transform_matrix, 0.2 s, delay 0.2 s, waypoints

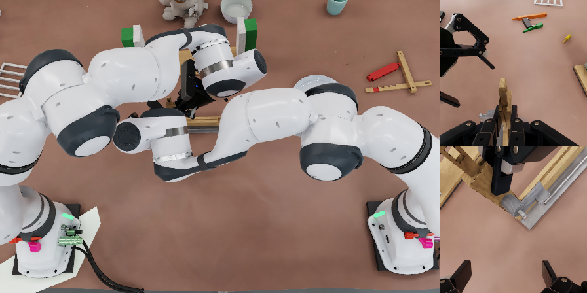R 279 220 70, 48 -3 -88, -65 -68 -34, 89. L 343 147 115, 2 72 -70, 100 0 2, 15. Camera -298 -1 1232, 41 1 -91, -1 -100 -1
right matrix: 0.585 -0.653 0.482 0.279 -0.733 -0.679 -0.030 0.220 0.347 -0.335 -0.876 0.070; gripper: 0.089
left matrix: -0.010 1.000 0.016 0.343 0.696 -0.005 0.718 0.147 0.718 0.018 -0.695 0.115; gripper: 0.015

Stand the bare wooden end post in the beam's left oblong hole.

right matrix: 0.584 -0.651 0.485 0.278 -0.733 -0.679 -0.029 0.219 0.349 -0.339 -0.874 0.070
left matrix: -0.010 1.000 0.012 0.343 0.700 -0.002 0.714 0.147 0.714 0.016 -0.700 0.115; gripper: 0.028
